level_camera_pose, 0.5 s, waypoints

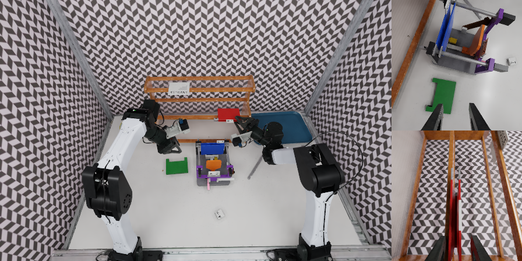R 177 706 637, -69 -1 72, 1 -100 0, 32. L -88 679 470, 58 81 7, 27 -10 -96, 33. Camera 875, -2 77 64, 100 2 0
R544676409431499572501400500032 L478670367558581507527490404033

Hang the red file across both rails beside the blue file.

R544677409431500572501400501032 L478670367558581507527490404034
